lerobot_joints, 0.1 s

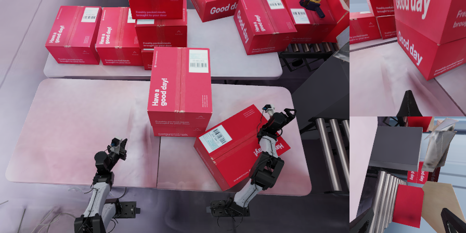R joints -28 115 75 27 31 -85, 465 -650 209, 50 -84 -20, 13 -16 98, 94. L joints 4 61 21 23 29 10, 336 253 187, 87 -42 -26, -44 -90 -2, 0. Camera -17 0 1248, 42 -1 -91, -1 -100 1
{"right_j1.pos": -27.8, "right_j2.pos": 114.8, "right_j3.pos": 74.6, "right_j4.pos": 26.5, "right_j5.pos": 31.0, "right_j6.pos": -85.4, "right_grip.pos": 100, "left_j1.pos": 4.4, "left_j2.pos": 60.9, "left_j3.pos": 21.1, "left_j4.pos": 22.7, "left_j5.pos": 29.2, "left_j6.pos": 9.6, "left_grip.pos": 0}

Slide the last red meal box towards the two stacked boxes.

{"right_j1.pos": -26.5, "right_j2.pos": 113.4, "right_j3.pos": 72.9, "right_j4.pos": 27.0, "right_j5.pos": 33.2, "right_j6.pos": -84.4, "right_grip.pos": 100, "left_j1.pos": 14.1, "left_j2.pos": 57.1, "left_j3.pos": 23.1, "left_j4.pos": 11.9, "left_j5.pos": 41.9, "left_j6.pos": 14.3, "left_grip.pos": 0}
